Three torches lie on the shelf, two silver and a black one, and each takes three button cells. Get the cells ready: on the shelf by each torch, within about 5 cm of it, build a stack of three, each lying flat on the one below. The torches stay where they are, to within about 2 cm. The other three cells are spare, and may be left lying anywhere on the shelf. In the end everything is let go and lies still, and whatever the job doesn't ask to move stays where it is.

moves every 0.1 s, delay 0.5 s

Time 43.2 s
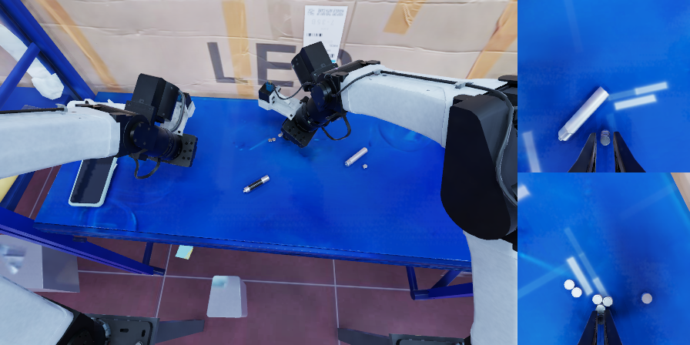C562 R512642349464590524553499585008 L451639335509592537596501473018

R551451485505525503500 L560488515499516501500
R565461481503530503500 L568500513496518502500
R570467478503532502500 L571504512495520503500
R567472480504532503500 L573504513496520503500
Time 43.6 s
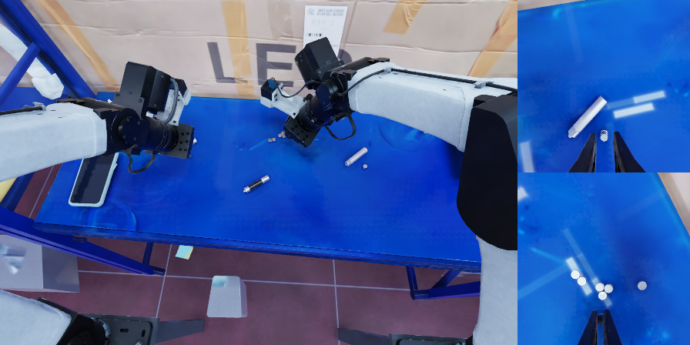C562 R514637346464590526555498583008 L453630339512588546596501473018

R564477482505532503500 L574504513496521503500
R549491490506529503500 L571507512496520503500
R536504498507526503500 L567512509496520503500
R518508510509520503500 L555521504495518504500
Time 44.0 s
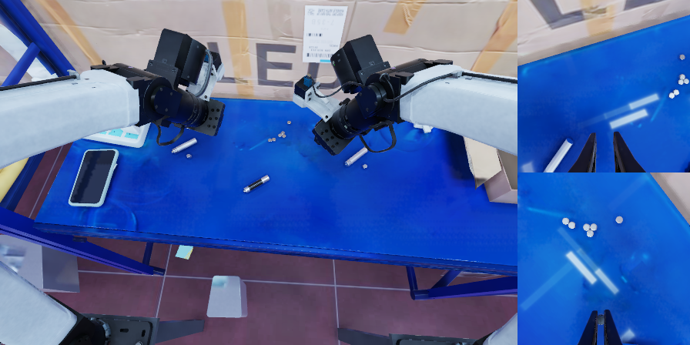C562 R535630334475592530575499566008 L475623349522586546590501456018

R507507518510516503500 L545529500495516504500
R500496525512512503500 L527534494494513504500
R498493526512509503500 L514535490495511504500
R497490523511506503500 L506527489496508503500
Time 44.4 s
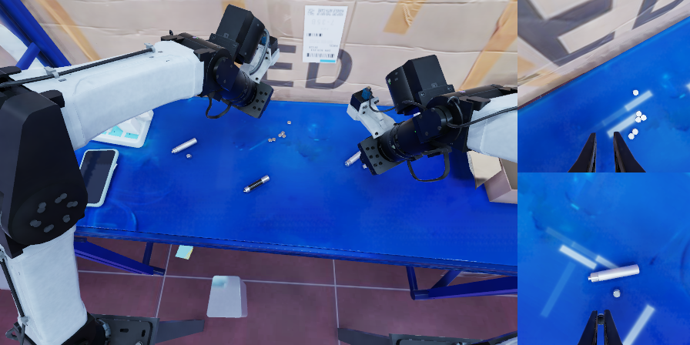C562 R553631323486594531590500543008 L497622358529586542581501441018

R496488520510504503500 L505518491498506502500
R495487519509502503500 L504512492498504501500
R495487518508501503500 L504512493498503501500
R495487517508501503500 L503512493498503501500
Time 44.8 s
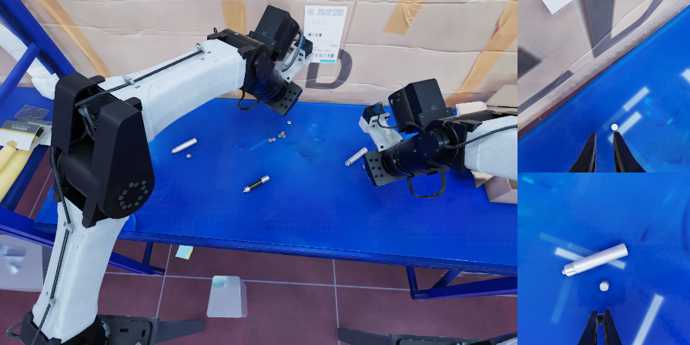C562 R557638321491594532595499530008 L511629362533587536571502430018

R495487517508501503500 L503512493498502501500
R495488515507501502500 L503512493498502501500
R496489512506500502500 L504512493
R497490509504500501500 L503511494
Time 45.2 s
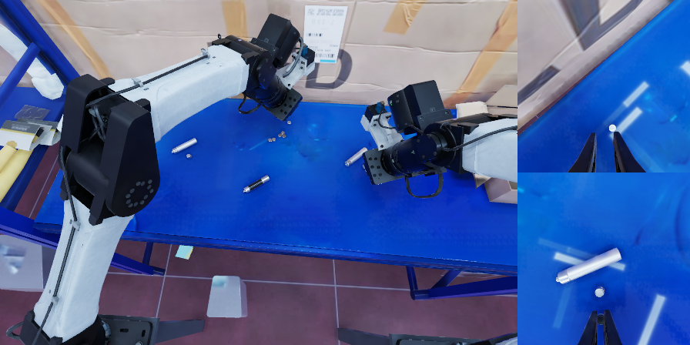C562 R557639322492594534596499526008 L511632361534588533568502427018

R498491507503500501500 L502509495
R498493505 L502505496
R499495502 L502501498
R499497500 L501498500
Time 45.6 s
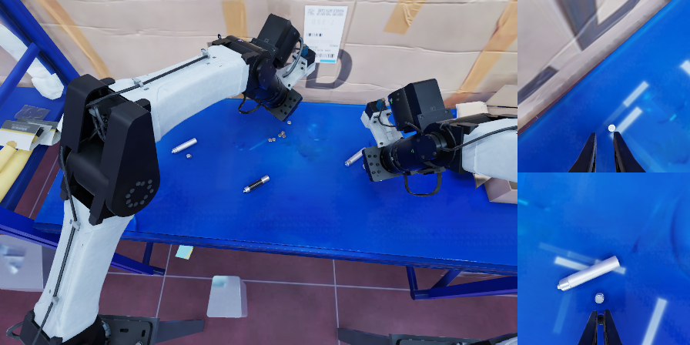C562 R557638325491592538597499525008 L511632361534588533567502426018

R499498499
R499498500
R500498500
R500498500
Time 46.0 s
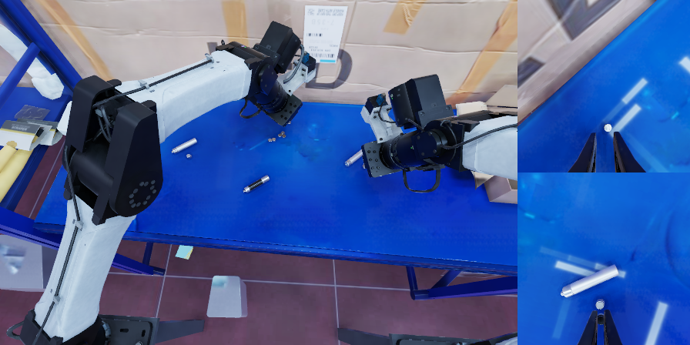C562 R556636326491591540597499525008 L512635359533589531566501425018

hold
hold
hold
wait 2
R501505499 L501503500
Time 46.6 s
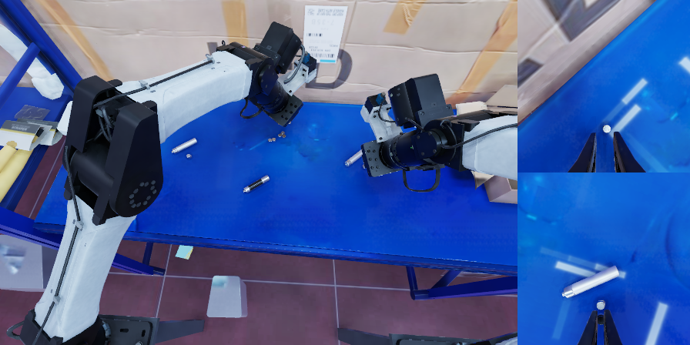C562 R556636327491591540597499525008 L512635359534589531566501425018

R500508499 L501508500
R500510500 L502510500
R500513500 L503510501
R500515500 L504510501
R500518499 L504513501
R500521497 L503517500
R501523495 L502517499
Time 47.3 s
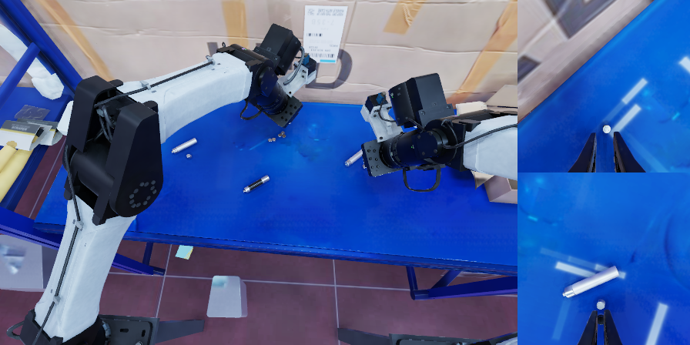C562 R556636327490591541597499525008 L512637359533589531566501425018

R501522493497500499500 L501514499
R501520493497500499500 L501510500
R501518494497500499500 L501507500
R501517495497500499500 L501507500
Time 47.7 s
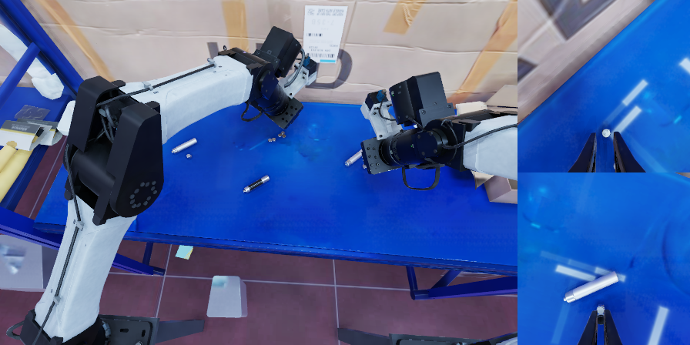C562 R556635329490590543597499525008 L513638360534588532566501425018

R501517494496500499500 L501507500
R501515494496500499500 L500507500
R501510495 L500504500
R501504498
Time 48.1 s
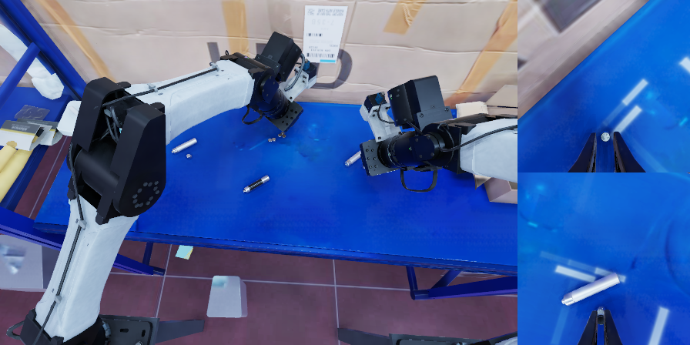C562 R556636328490590543597499525008 L513640359534589531566501425018

R500500500
hold
hold
hold
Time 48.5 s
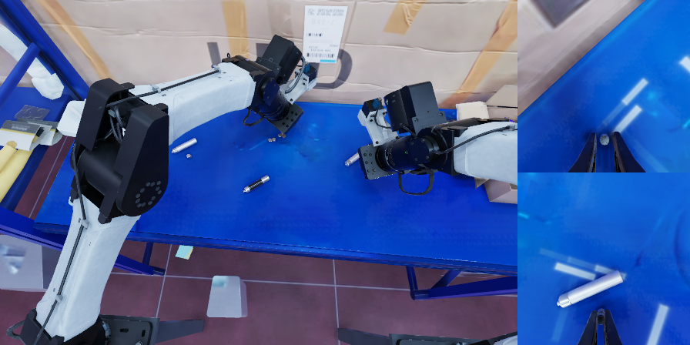C562 R556640327490591541597499525008 L513641359534589531566501425018

R500500500500500500508 L500500500500499500489
R500500500500500500508 L500500500500499500489
R500500500500500500506 L500500500500500500495
hold
hold
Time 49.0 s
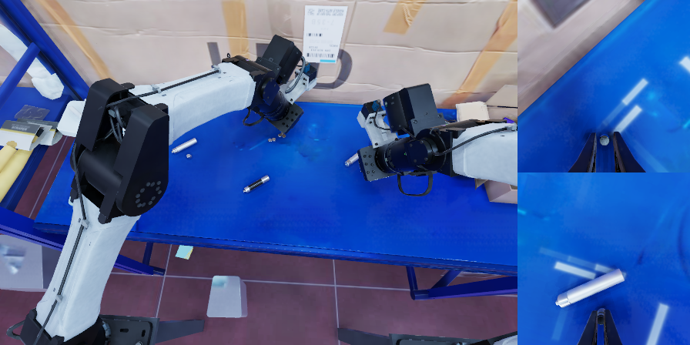C562 R556641327490591540597499525008 L513641359534589531566501425018

hold
R500492503503500501500 L502484502502501498500
R499483505505500501500 L505467504504502496500
R499471507509500502500 L506446506508502494500
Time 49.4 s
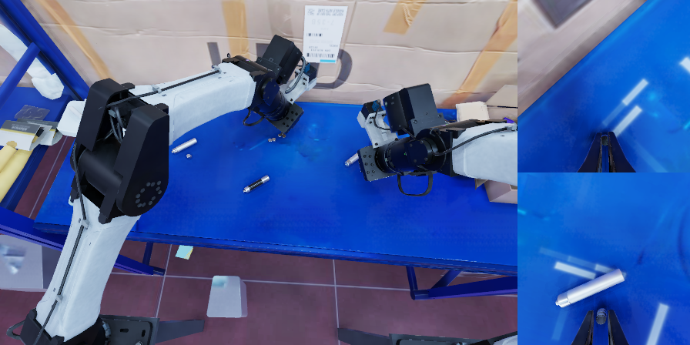C562 R556641327490591540597499525016 L513641359534589531566501425008

R498459509512500503500 L507426507511502491500
R503450506509500502500 L501426492509500492500
R508448502503500501500 L494427479508499493500
R520457494497500499500 L486442459504498496500
R530465487494499499500 L481457449503497498500
R534478480493499499500 L477468441502495499500
R529486479493498499500 L474471438502494499500
